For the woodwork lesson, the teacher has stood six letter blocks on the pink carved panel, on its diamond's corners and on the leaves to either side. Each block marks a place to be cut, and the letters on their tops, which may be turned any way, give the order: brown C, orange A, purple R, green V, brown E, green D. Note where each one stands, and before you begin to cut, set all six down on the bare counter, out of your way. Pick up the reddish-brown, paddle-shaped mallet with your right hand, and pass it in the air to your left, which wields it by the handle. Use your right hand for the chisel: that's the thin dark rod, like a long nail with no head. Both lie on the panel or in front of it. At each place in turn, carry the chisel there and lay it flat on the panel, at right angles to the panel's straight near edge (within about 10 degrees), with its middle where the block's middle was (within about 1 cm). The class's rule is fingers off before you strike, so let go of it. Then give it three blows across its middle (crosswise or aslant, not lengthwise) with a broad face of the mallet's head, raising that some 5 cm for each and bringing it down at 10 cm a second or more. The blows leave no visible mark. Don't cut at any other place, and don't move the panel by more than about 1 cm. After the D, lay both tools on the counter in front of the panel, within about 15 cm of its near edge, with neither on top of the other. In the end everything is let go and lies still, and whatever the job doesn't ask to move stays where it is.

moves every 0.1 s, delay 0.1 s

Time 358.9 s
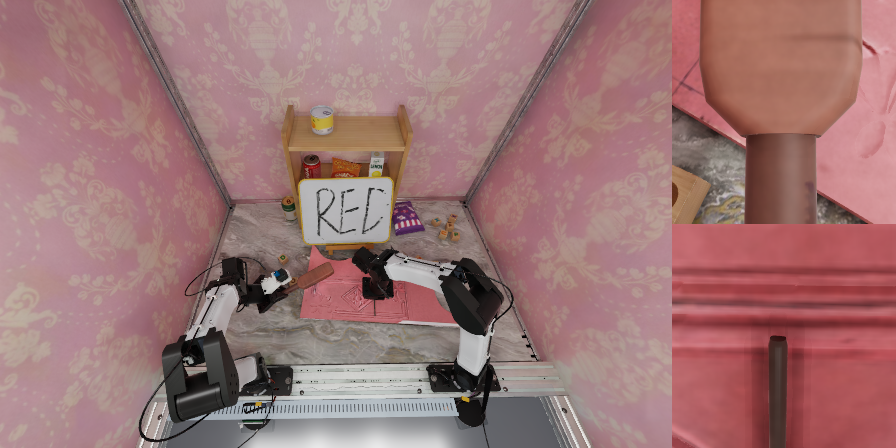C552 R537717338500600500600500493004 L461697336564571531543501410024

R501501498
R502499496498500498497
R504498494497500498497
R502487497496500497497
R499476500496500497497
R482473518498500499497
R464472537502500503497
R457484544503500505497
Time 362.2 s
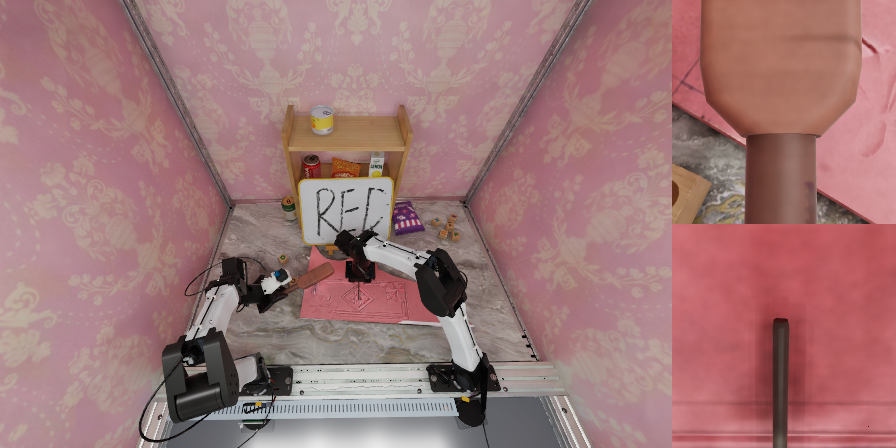C552 R523714352500600498600499493033 L461697336563571531543501410024

R515459504502494519500
R537449504502494526500 L507500507500499501490
R550448505501494531500 L513500514500498501490
R558457503500495529500 L536499522501502502490
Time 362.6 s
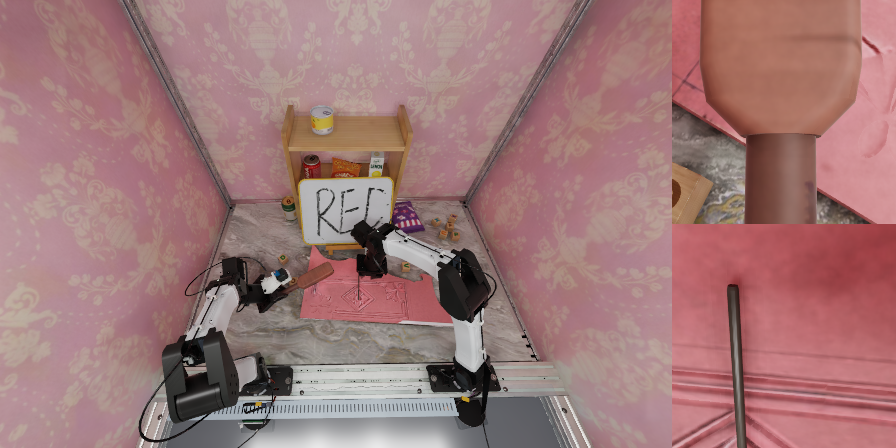C552 R536700354481598498598519493033 L462697337563571531543501410024

R556465502500496527500 L555498527502506501490
R539478500501496519500 L569503529502510501490
R524487498501497512500 L571510530502511501490
R505494494501496507500 L559519526501510502490
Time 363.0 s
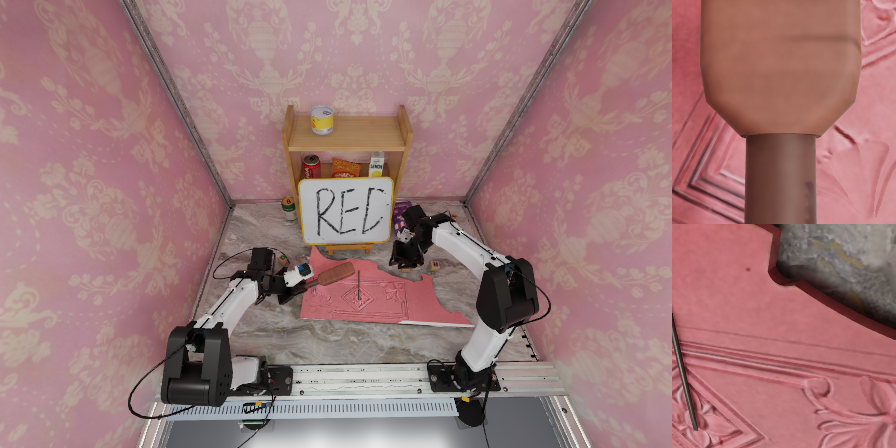C552 R555692358462592500592538489033 L483698342566573520528501404024

R498497493500496504500 L548524521501509502490
R497498493500497503500 L527519514501505502490
R497497494501497503500 L514513509
R497497495501498502500 L506505507
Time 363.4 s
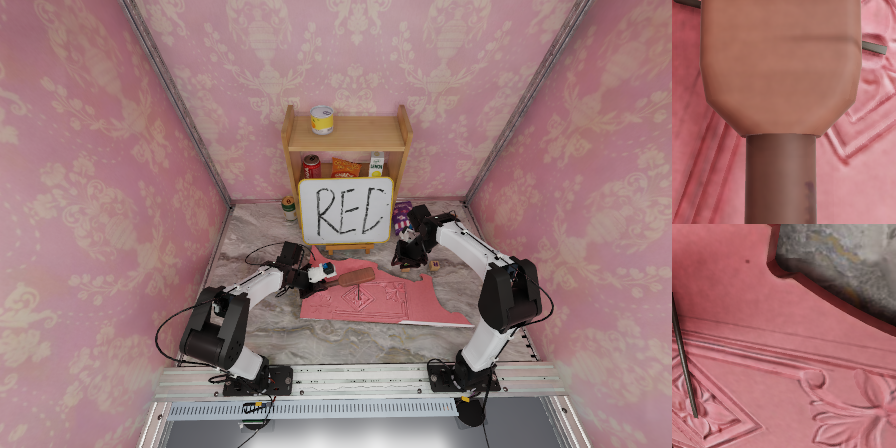C552 R555691358460592499591539490033 L494704345566574512519499402024

R497498495501498502500 L504502507
R498498497 L503503505
R498499498 L503503504
L503504504
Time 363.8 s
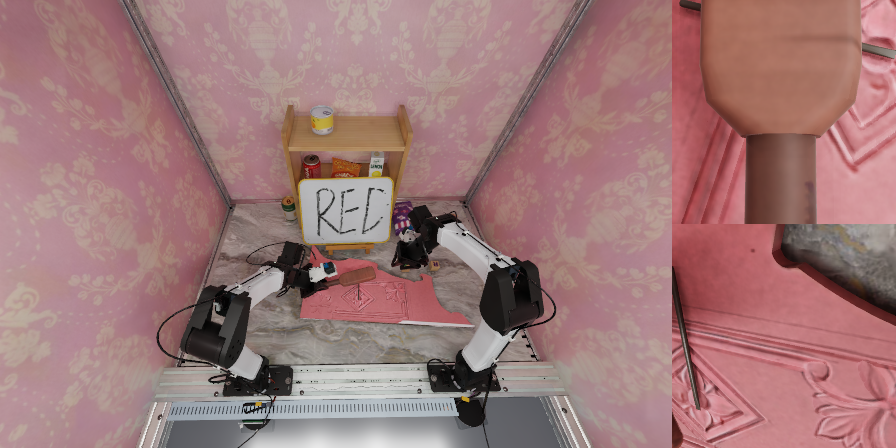C552 R554691356459591498591541491033 L494704345566574513519500402024

L503504504
L502504503
L501504501
L500503500
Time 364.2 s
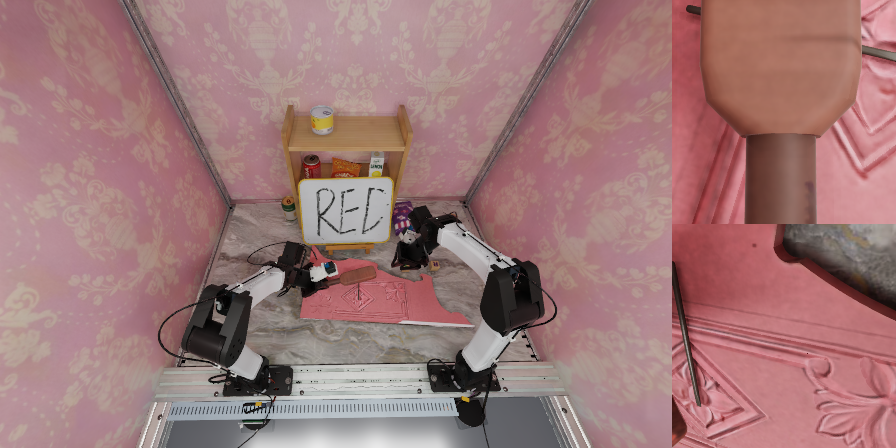C552 R554691356459591498591541491033 L495705347566574515520502402024

L500502499
L500502498
L500502498
L499502498
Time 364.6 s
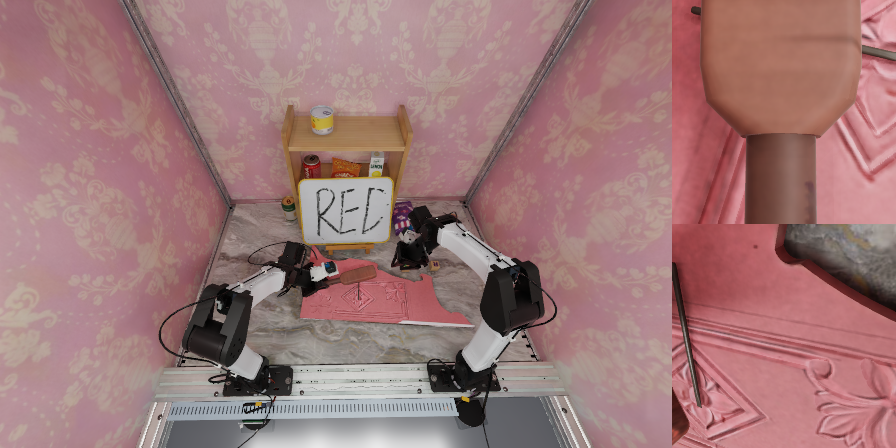C552 R554691356459591498591541491033 L495705347566574515520502402024

L499502498
L499501498
L499501498
L499501498
L499501498
L499501498
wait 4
L491507497498500506490
L482515495497499511490
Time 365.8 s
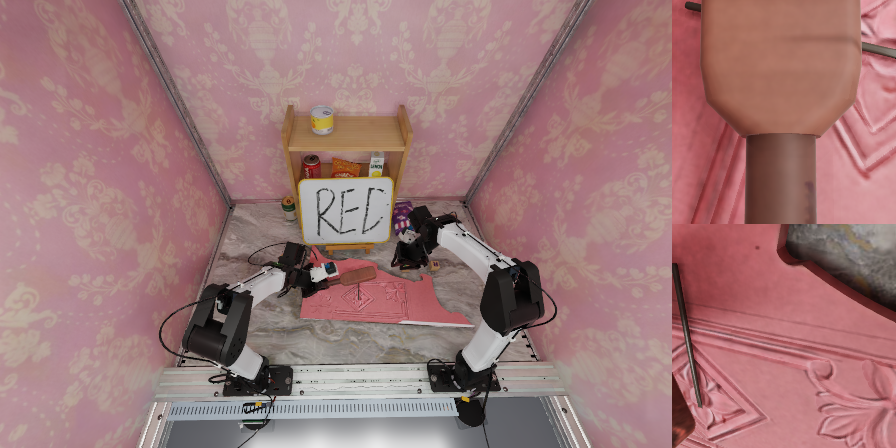C552 R554691356459591498591541492033 L495705346565574514520502402024

L473522492496498518490
L467525490495498523490
L460527487494497527490
L455526485493497529490
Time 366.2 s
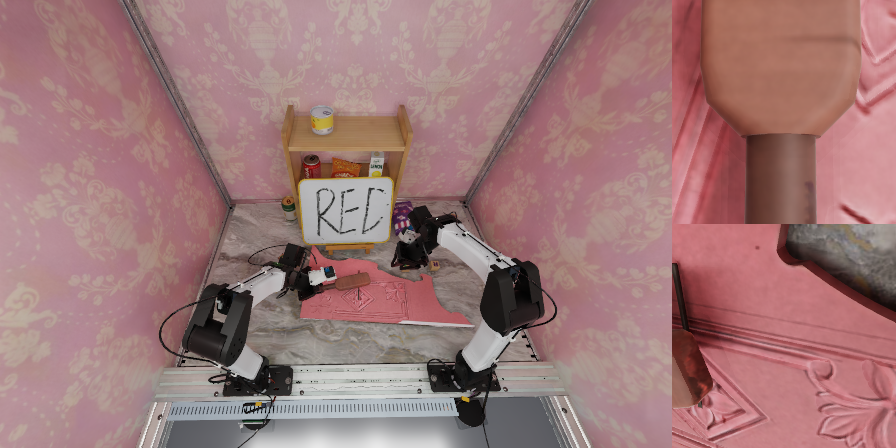C552 R554691356459591498591541492033 L489710344553584512521501402024

L495499499499500502490
L532475512505504477490
L538469514505504472490
L539466515506504471490
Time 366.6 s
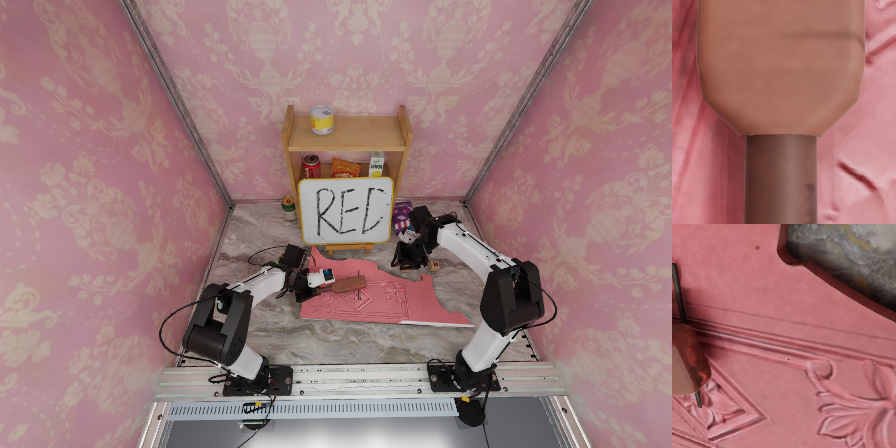C552 R554691356459591498591541492033 L489711344553584512521501402024

L514487506502502489490
L493506498498500505490
L477518492496498516490
L468525489495497522490
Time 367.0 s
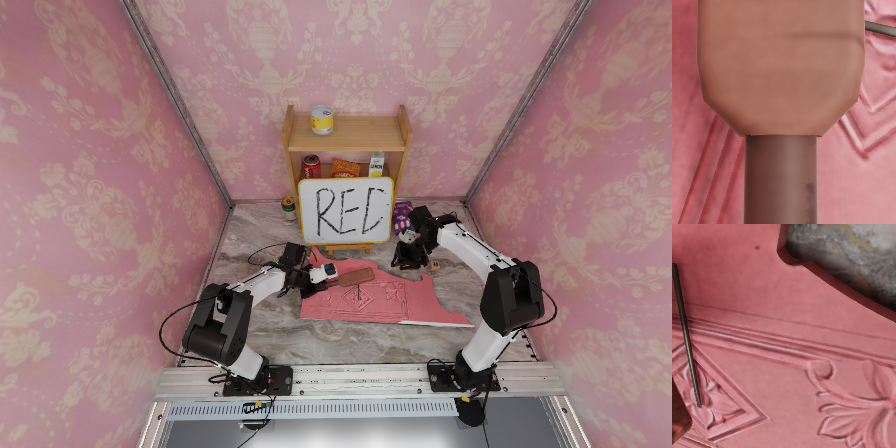C552 R554691356459591498591541492033 L492708345560579513520501402024

L461526487494497526490
L456526485493497529490
L495500498499501502490
L535474512505504475490
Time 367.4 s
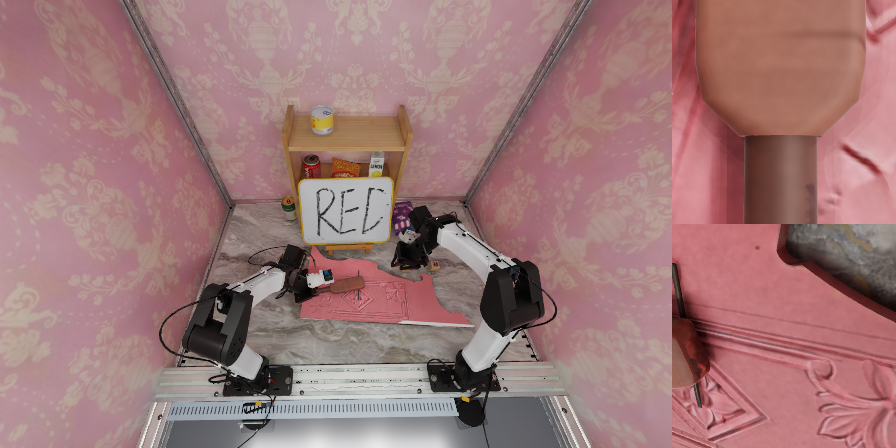C552 R554691356459591498591541492033 L485713343546588511522501402024

L541467515506505470490
L541465515506505470490
L515486505502502489490
L493506497498500505490
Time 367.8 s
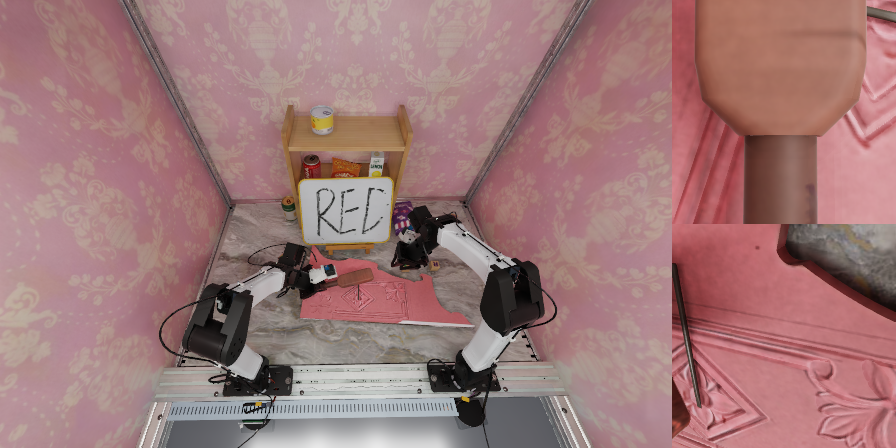C552 R554691356459591498591541492033 L494706346564576514519502402024

L477519492496498516490
L468525489495497523490
L461526487494497527490
L456526485493497529490
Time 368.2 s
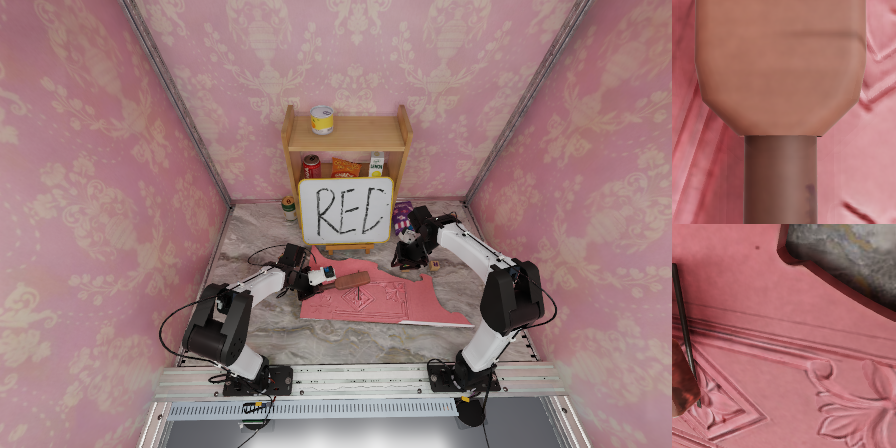C552 R554691356459591498591541492033 L488711344551585512522501402024

L496499498499501502490
L537472513505505474490
L542467515506505470490
L542464516507505469490
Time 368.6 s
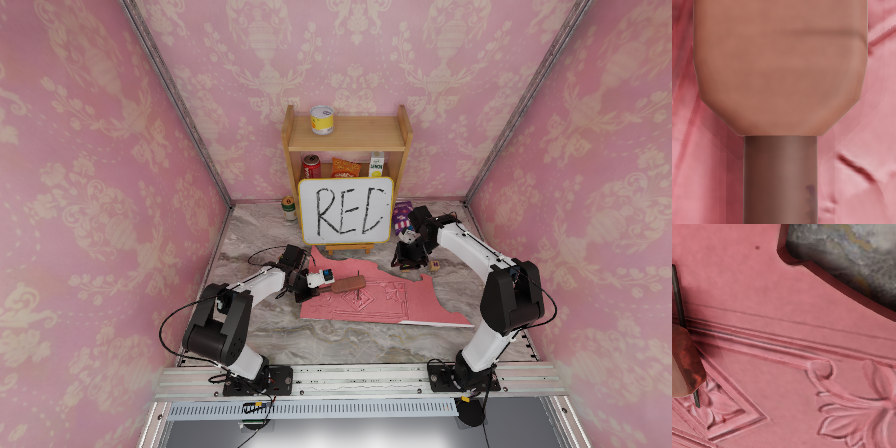C552 R554691356459591498591541492033 L490710344556582512520501402024

L520471500502505481490
L502477486498506489490
R496504503501503495500 L478476469497506495490
R491509505502506491500 L460471457498507497490
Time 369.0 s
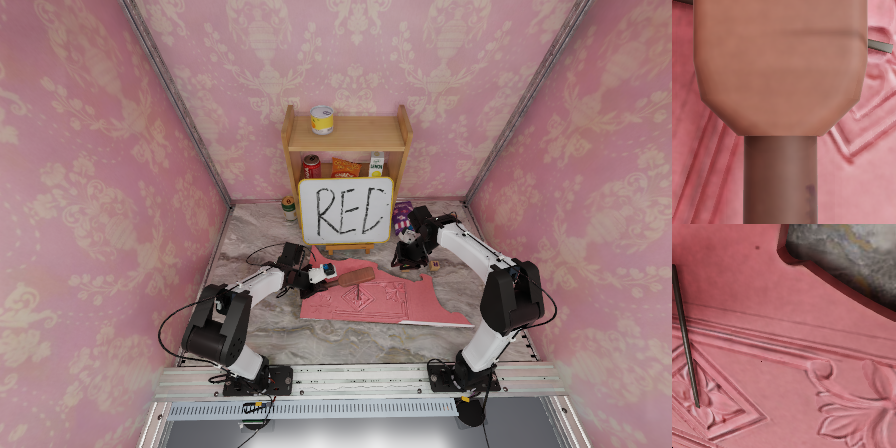C552 R554691356460591498591540491033 L492704344566574511518499402024

R474518504503507484500 L448474449500507498490
R460526502503508478500 L444482445500508498490
R448533500502506475500 L449492454498504499490
R443537503502506474500 L456496464498500499490
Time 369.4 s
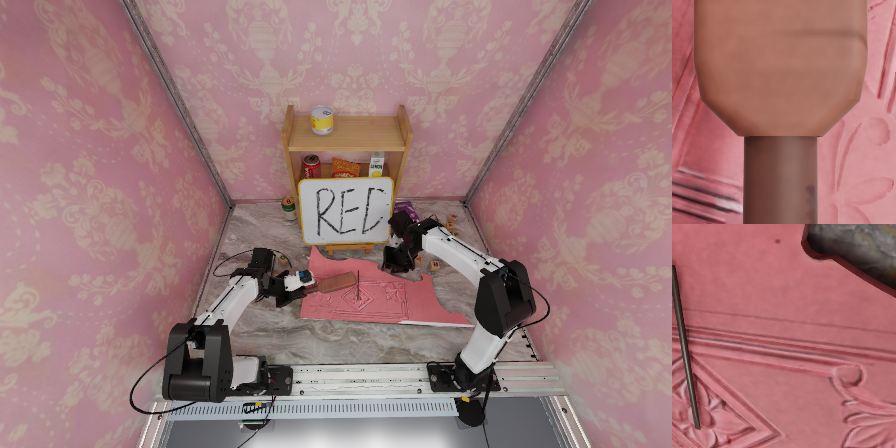C552 R543695353473596501596527492033 L474698335565575516520503402024

R450539505502505477500 L478496475498502497490
R459540505502504480500 L495495481499504496490
R480539503499504485500 L507494484498506495490
R494538503497503489500 L508494487498504495490
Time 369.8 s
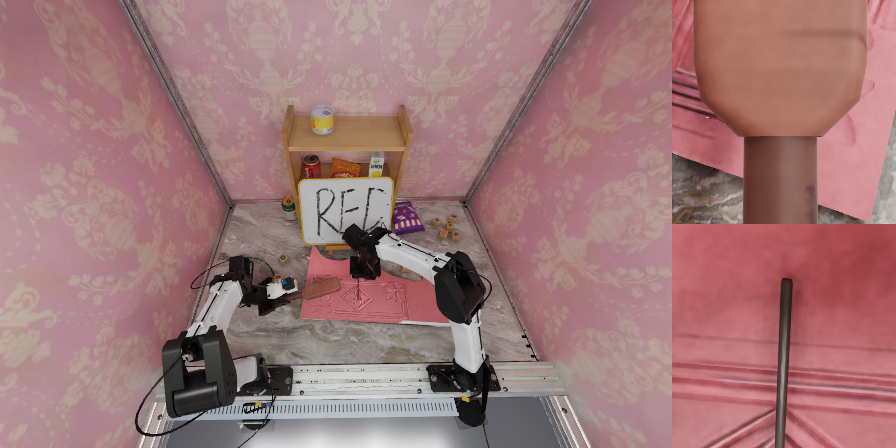C552 R523706352491600503599509495033 L464698330563576518522505403024

R505530502497503492500 L508494489497503495490
R506523504498502494500 L508494490497502495490
R505517504499502495500 L507494492498501495490
R505515504499502496500 L505496494499501497490
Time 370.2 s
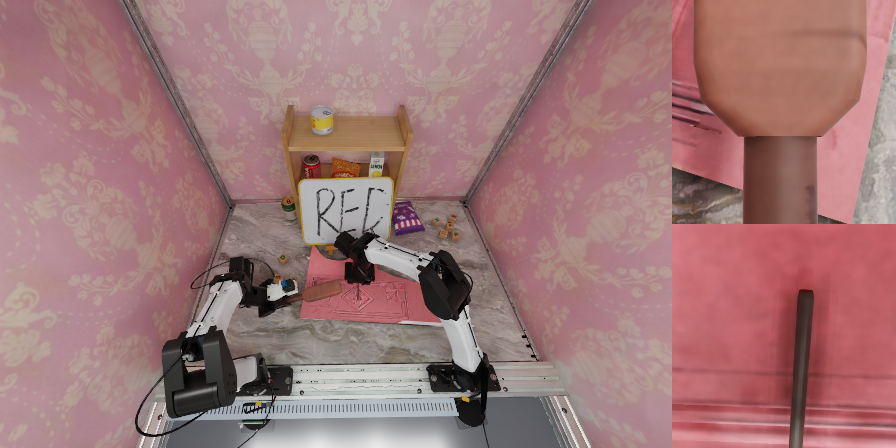C552 R522713351497600500600503495033 L465697328565575515520503402024

R505515504499502496500 L503497496
R505514504499502496500 L502500498
R505514504499502496500
R505514504498502496500
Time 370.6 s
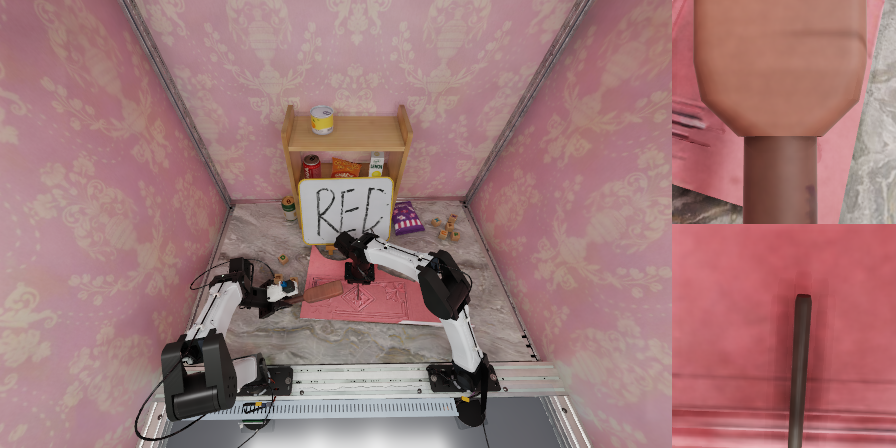C552 R522713351498600500600502494033 L466696327567573514519502402024

R505513504498501497500
R503510503
R503503504
R502500503
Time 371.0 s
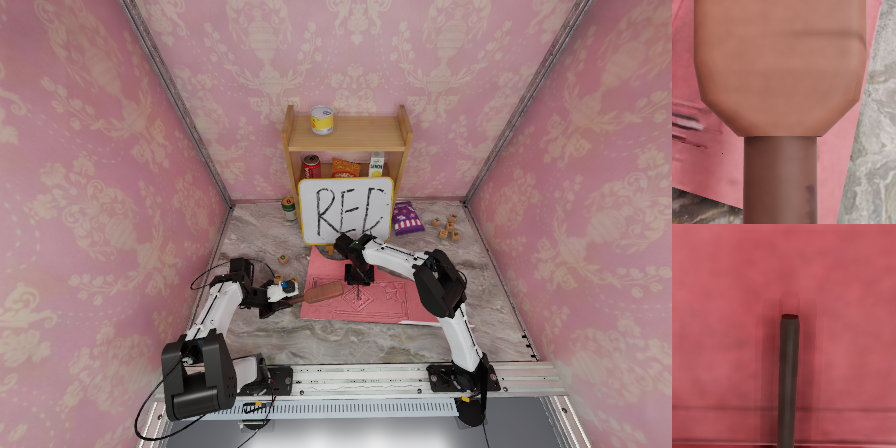C552 R523716351500600498600500494033 L466696327567573514519502402024

R501500502
hold
hold
hold
hold
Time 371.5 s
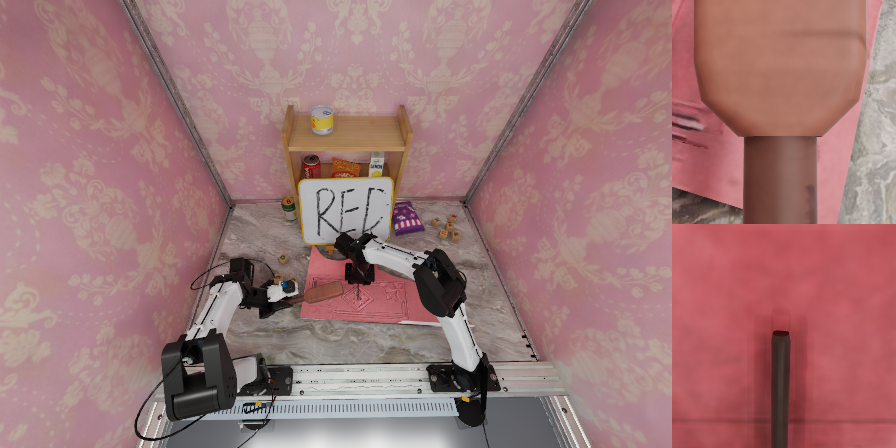C552 R523716352500600499600500493033 L466696327567573514519502402024

hold
hold
hold
R500500499500500499466
R500500499500500500466
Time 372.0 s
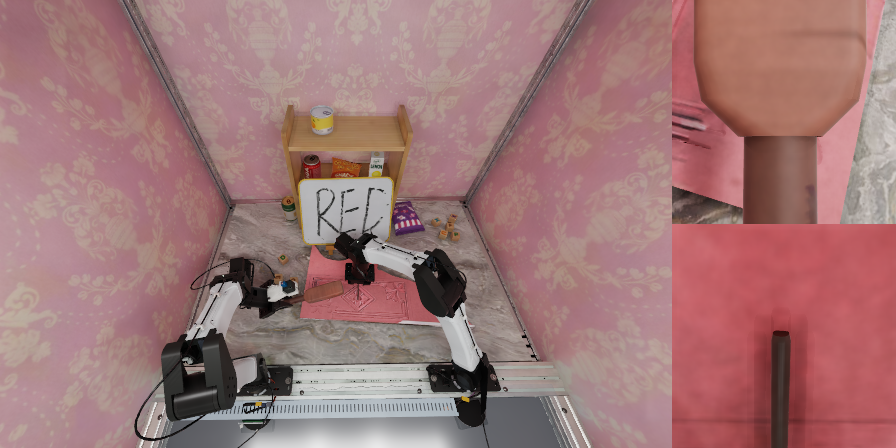C552 R523716352500600499600500493023 L466696327566573515519503402024

R500500499500500499488
R501501498
R501501498
hold
R501499499
R502497499
R507487499502499501497
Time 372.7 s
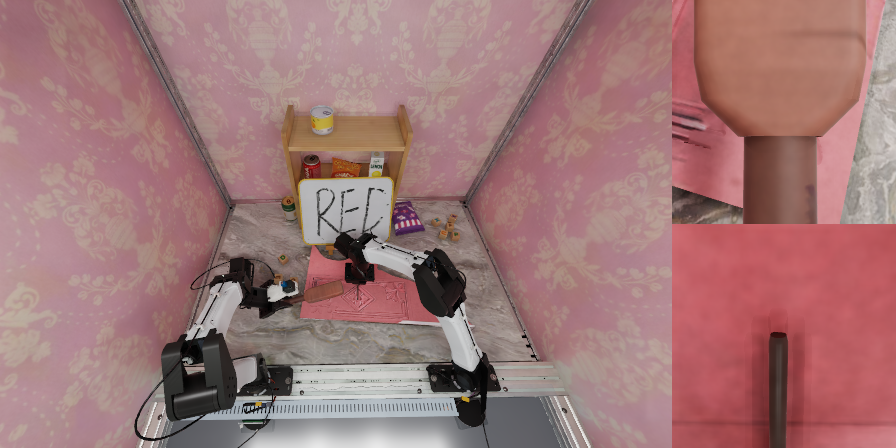C552 R523716352501600499600499493003 L466696327566573515519503402024

R510477500503498503497
R528473494504497504497
R546470491504497504497
R560475488504498504497
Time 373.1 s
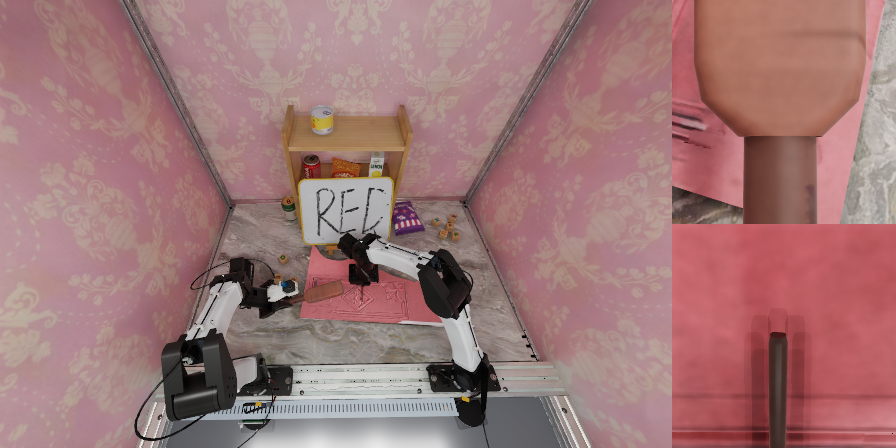C552 R532714349503600497600497495003 L466696327566573515519503402024

R562483489504499504497
R549496491504499503497
R534505493504499503497
R515507499504498504497
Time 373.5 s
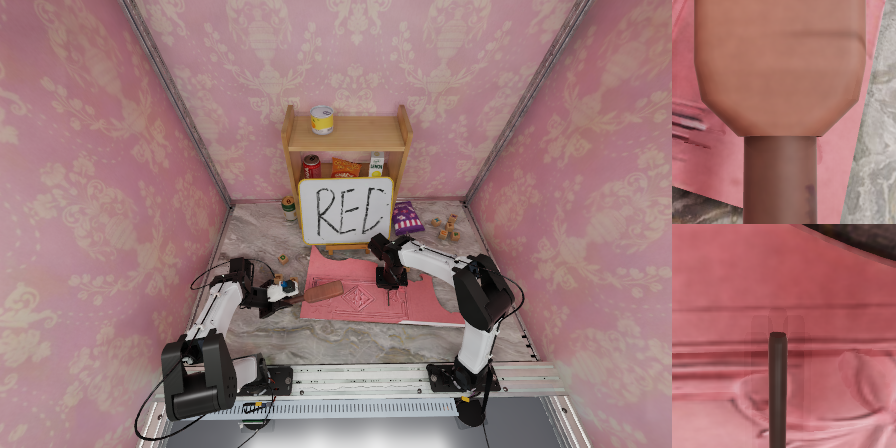C552 R551712344503600496600496491004 L466696327566573515519503402024

R503505501504498504497
R497498504505499504497
R495496504504499504497
R496495502503499503497
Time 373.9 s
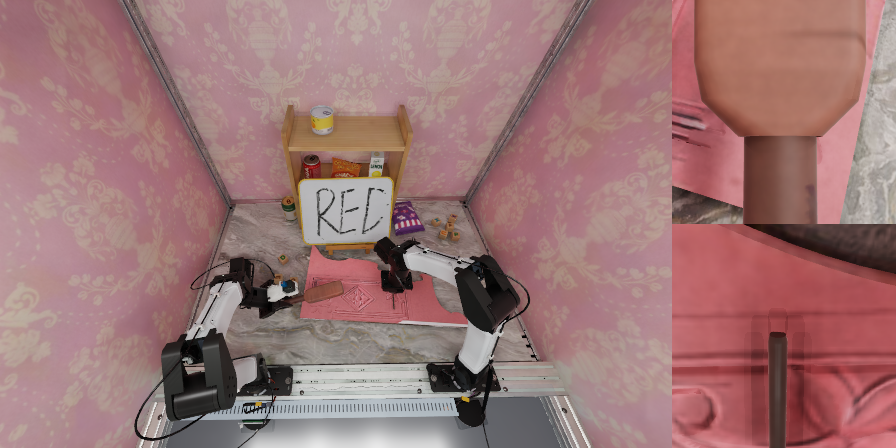C552 R554715343503600496600496492004 L466696327566573515519502402024

R497495501503499503497
R497495501503499503497
R497495501503499503497
R497494502503499503497
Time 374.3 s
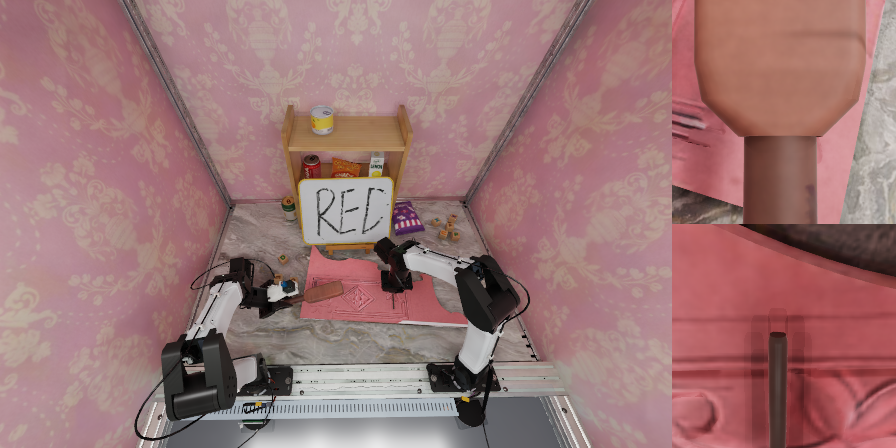C552 R554715343503600497600497492003 L466696327566573515519502402024

R497494502503500503497
R498496501
hold
hold
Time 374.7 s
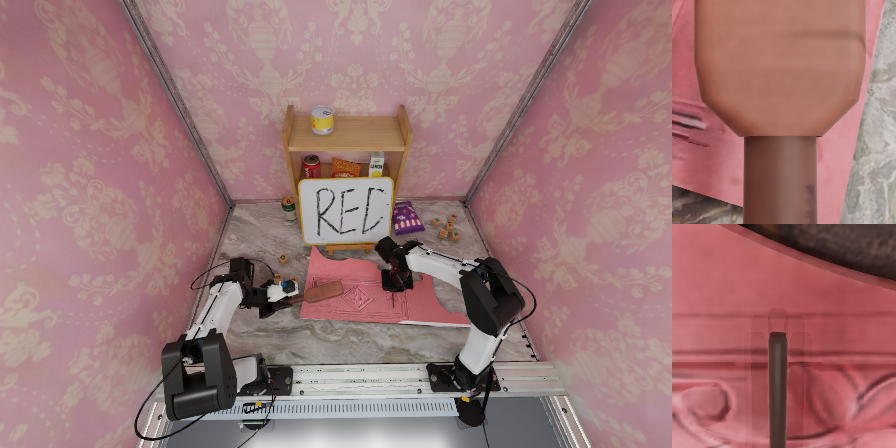C552 R554714344501600500600499493003 L466696327566573515519502402024

hold
hold
hold
hold
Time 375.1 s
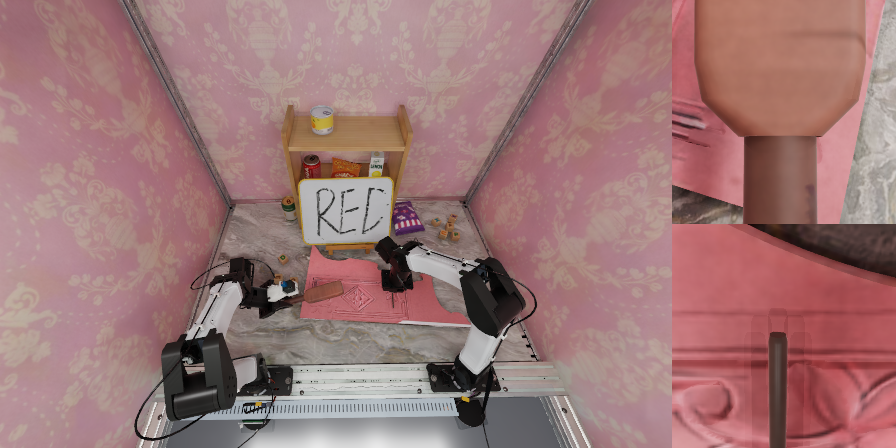C552 R553714344500600500600500493003 L466696327566573515519502402024

R501501499499500499531
R501501498498500499531
R501494496497498500521 L507500508499495500490
R502488494496497501500 L514500517499491501490
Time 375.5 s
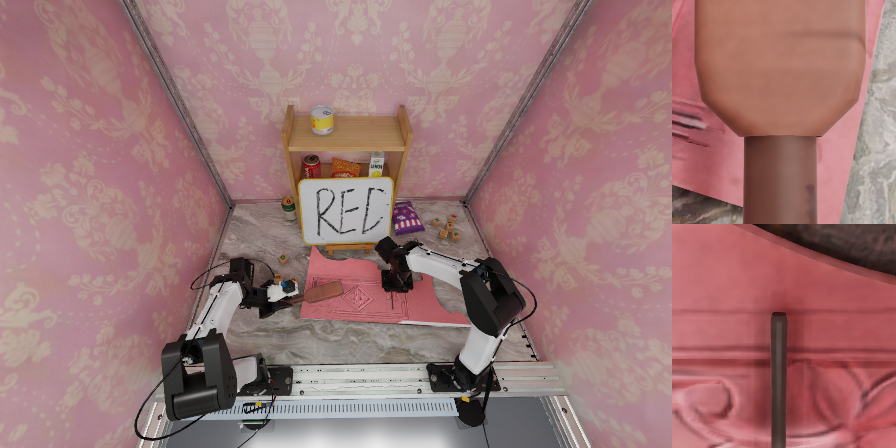C552 R553714343500600499600500493033 L467696327566574514519502402024

R510474494496494508500 L537498523500489501490
R518460497497492516500 L554494529502488501490
R537451501499492525500 L569492528504490501490
R551452499499491530500 L574490531505490500490
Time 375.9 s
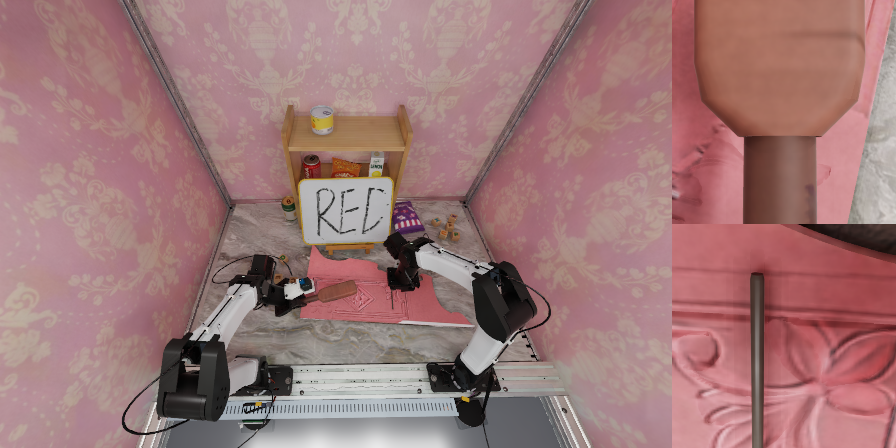C552 R559704344487599498599513495033 L483698329564576511519498402024

R557462497498494529500 L576491533506490500490
R554469496497495527500 L578491537507491499490
R536480498498496519500 L579493541510492498490
R521484504500498512500 L580496542512493496490
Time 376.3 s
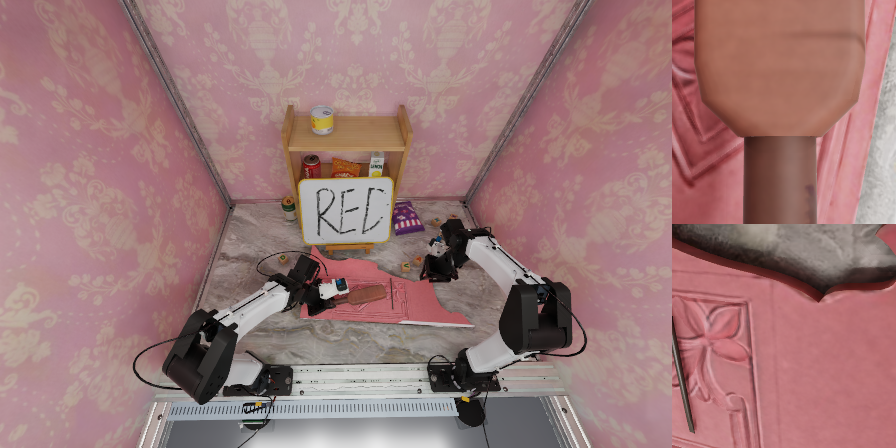C552 R581694346466594500594534490033 L504702329559580506518494402024

R504491503500496507500 L566500535511495496490
R498497501498497505500 L553502528509497496490
R496499500497497504500 L533492526510497495490
R497500501498498503500 L523484526511496494490
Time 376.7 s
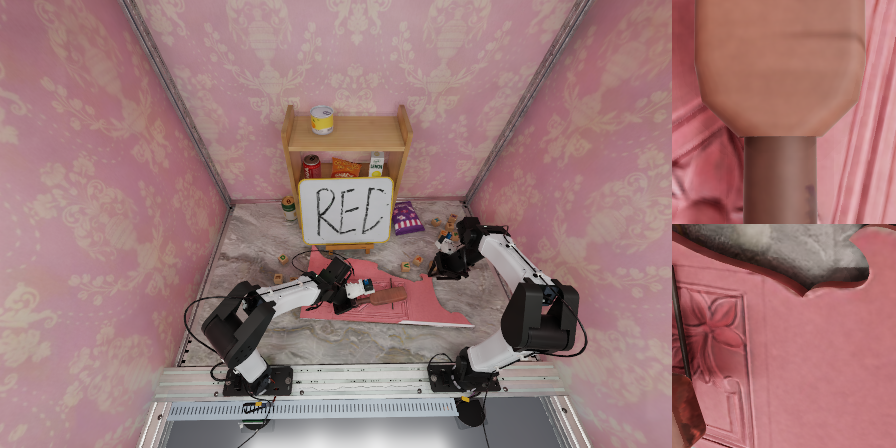C552 R584691347460592501591540492033 L522711331556583504517493402024

R497499502498499503500 L516479526511496493490
R498499502498499502500 L516478525511497493490
R498499502 L516478524511498493490
L515478524511498493490
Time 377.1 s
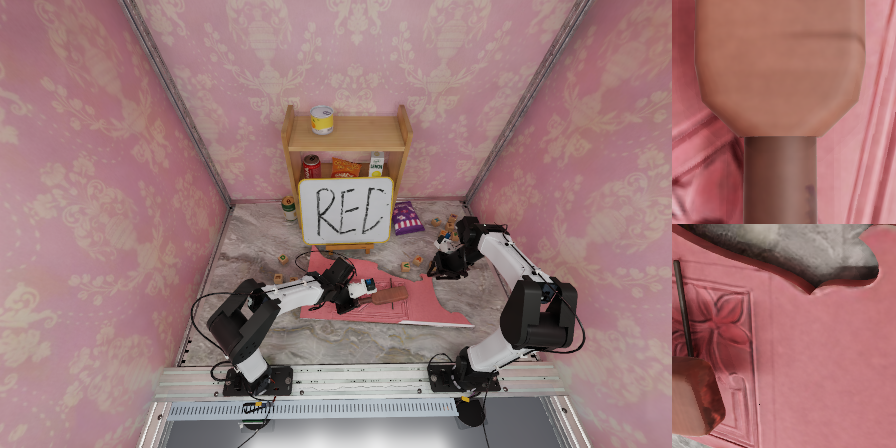C552 R583691347459591499591541493033 L522710332556583506518494402024

L513481521510498494490
L509487514507499495490
L505492508504499497490
L502495504
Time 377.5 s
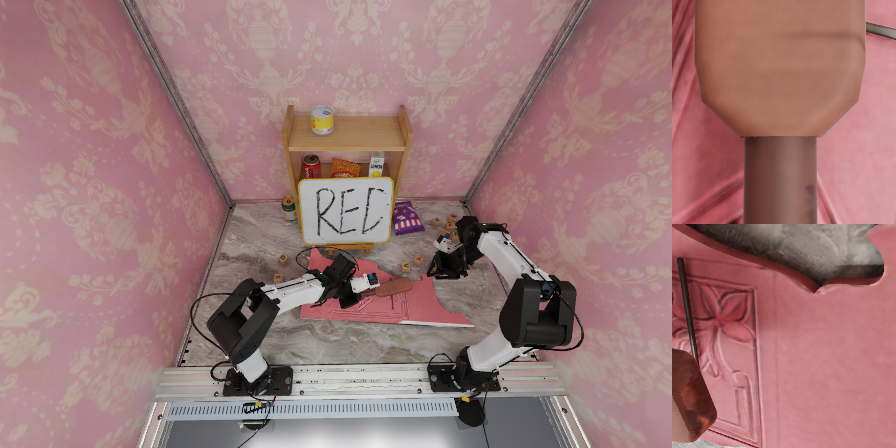C552 R583691347458591498591541493033 L526706337559580512519501402024

L501497502
L500497501
L500498500
L500498500
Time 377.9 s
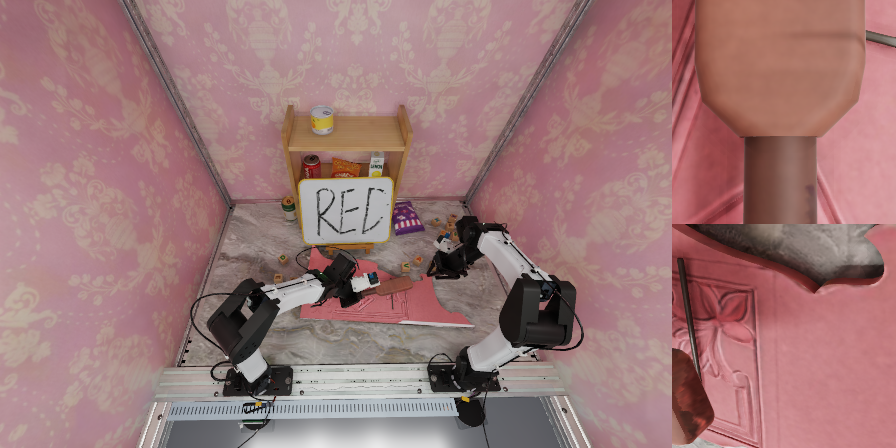C552 R583691347458591498591541493033 L526706337560579513520502402024

hold
hold
hold
L500498500
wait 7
L490509496498500507490
L479517493497499514490
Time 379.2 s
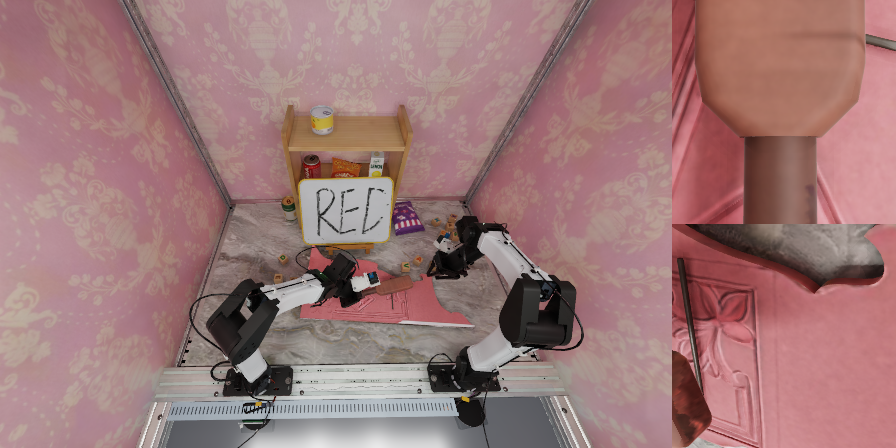C552 R583691347458591498591541493033 L526706338560579513520502402024

L466524489496498521490
L456530485495498526490
L447531482493497530490
L442530480493497532490
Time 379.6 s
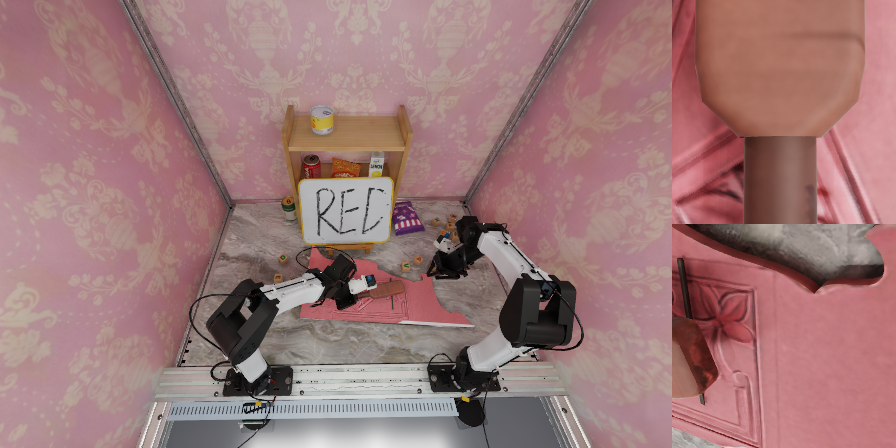C552 R583691347458591498591541493033 L517711335544589512523501403024

L491503495499501505490
L535482508504505480490
L544478510504505474490
L545476511504505474490
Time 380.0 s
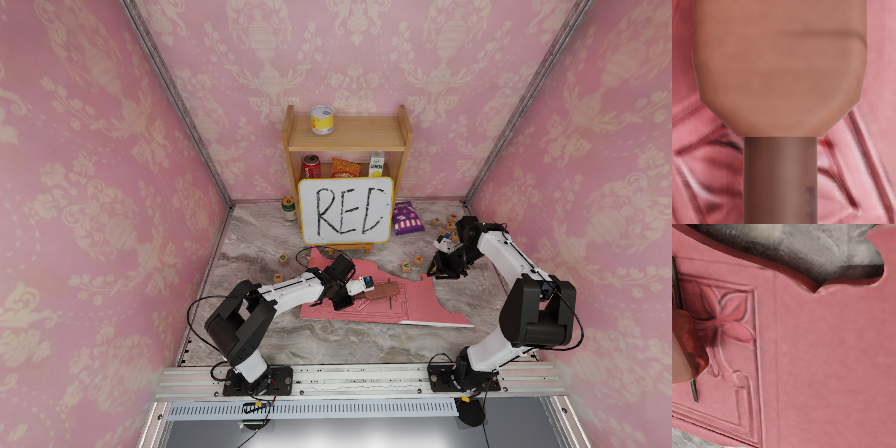C552 R583691347458591498591541493033 L518709336546588513522503403024

L513498500500503492490
L486519491496500509490
L466532485493499520490
L455538482492497527490
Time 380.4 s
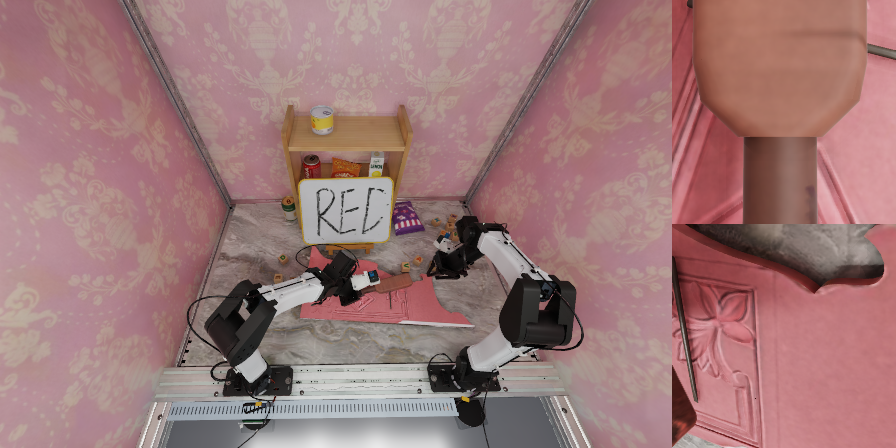C552 R583691347458591498591541493033 L523706338555582515521503402024

L446538479491497531490
L441537477491497533490
L489510493497501506490
L539483509504505478490
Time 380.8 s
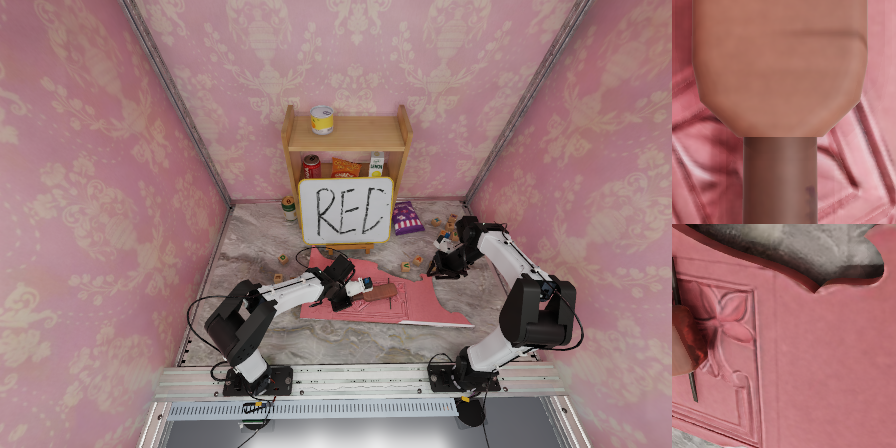C552 R583691347458591498591541493033 L514711335539591512524502403024

L547478511505506473490
L546475511505506473490
L513498500500503492490
L485520491496500509490
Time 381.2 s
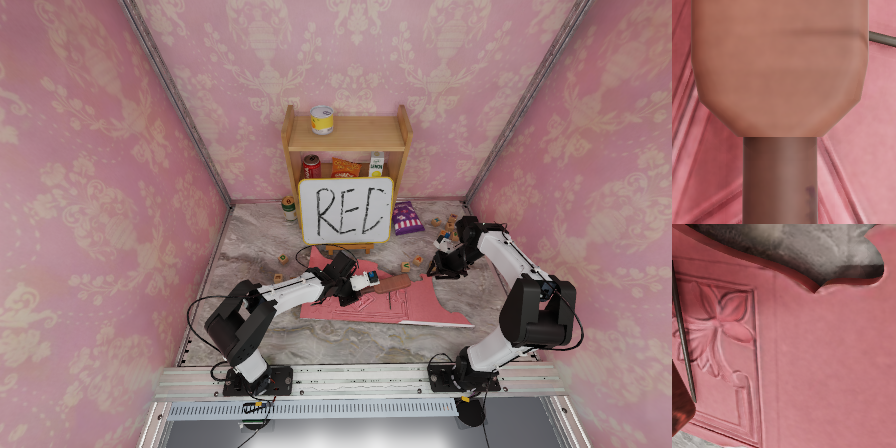C552 R583691347458591498591541493033 L525704339557580516520504402024

L466532484493498520490
L455538481492497527490
L446539478491497531490
L440538476491497533490
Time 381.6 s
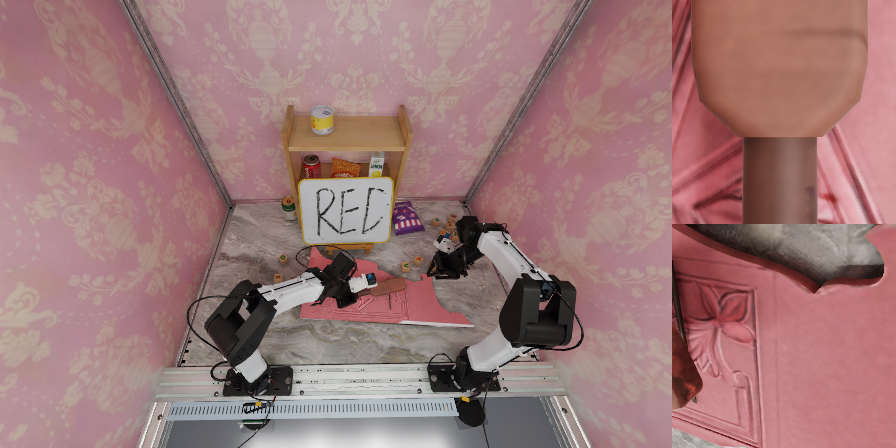C552 R583691347458591498591541493033 L519708337548587514523503403024

L488511492497501506490
L538484508503505478490
L548477511504506472490
L547475510505506473490
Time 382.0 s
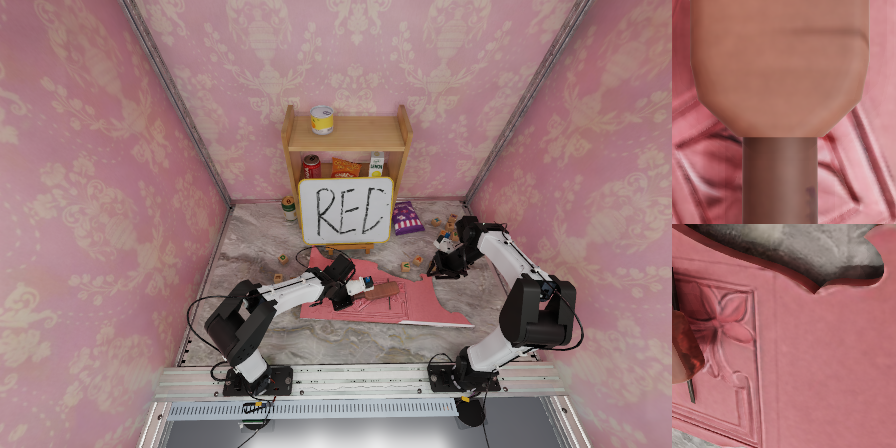C552 R583691347458591498591541493033 L521707337550586514522503402024

L518485504501501484490
L494494500498495493490
R497505503501504495500 L463496499496488498490
R494510507501508489500 L440495499496482501490
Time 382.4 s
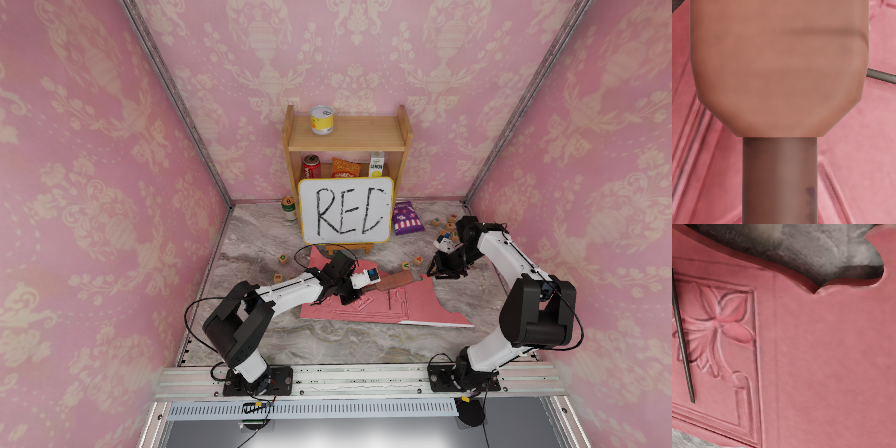C552 R583691348459591499591541492033 L523701339561577518524503403024

R476519504502510482500 L424499500496478502490
R459527498501510476500 L418505499496477504490
R445530492502508474500 L417514497494476505490
R442528494504507473500 L417520496493477506490
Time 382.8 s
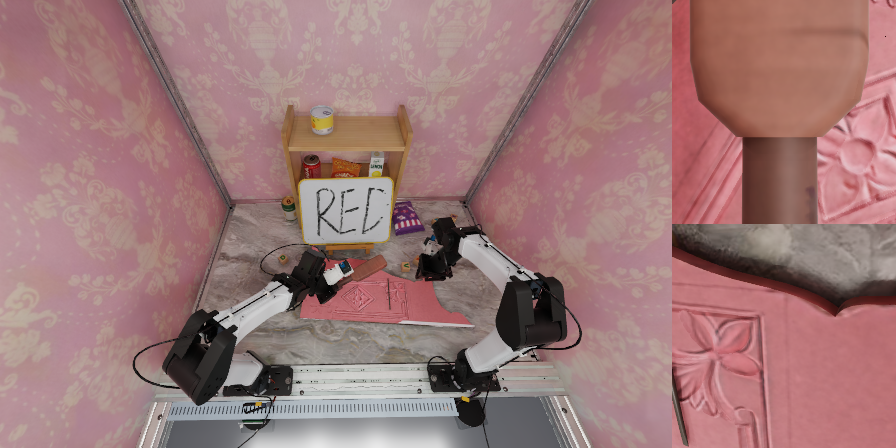C552 R569698346478598499597522492033 L499695342556575535548504412024

R451534497503506478500 L432519496493480505490
R460541499502505481500 L447517496494485504490
R478537503503504489500 L470517493495492504490
R490530506504503494500 L486518490495498503490
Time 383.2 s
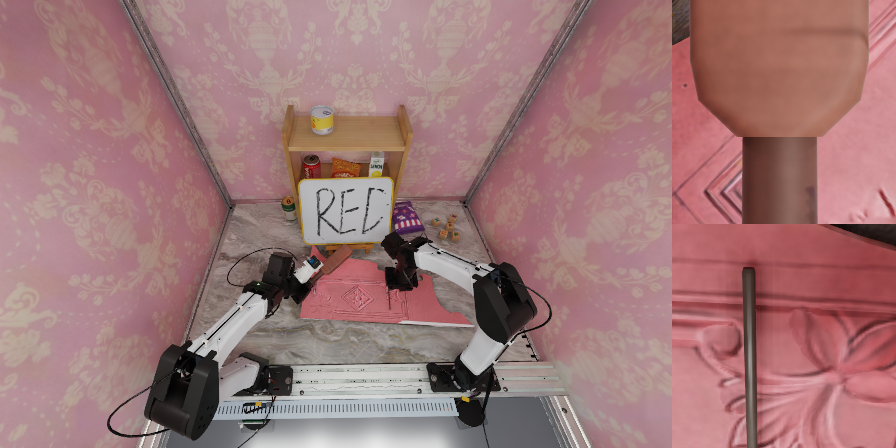C552 R552710342497600498600502495033 L480695345547576545566504425024

R500521505503502498500 L495519488495501503490
R505519499500502497500 L496518489495502503490
R508515495499501497500 L497517490495502503490
R508511494498501497500 L497516491495501503490
